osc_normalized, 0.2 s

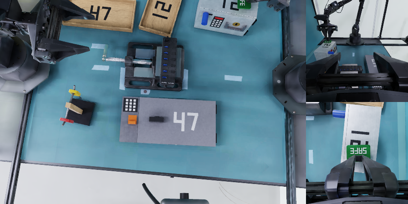R 218 -248 157, -1 49 -87, 100 0 -1, 11. L -4 176 297, -1 -100 -2, -100 1 2, 70. Camera -250 14 790, 20 1 -98, 8 -100 1

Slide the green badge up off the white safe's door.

[-0.003, 0.000, 0.001, 0.000, 0.000, 0.000, 1.00, 0.000, 0.000, 0.000, 0.000, 0.000, 0.000, -1.00]
